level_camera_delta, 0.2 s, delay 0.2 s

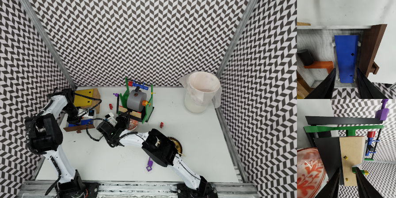R -133 750 488, 37 13 92, 6 -99 12, 35. L -454 806 477, 0 100 0, 15 0 -99, 48. Camera 887, -1 78 63, 100 1 0

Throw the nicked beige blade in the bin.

R504503503500501499501 L500500500500500500499
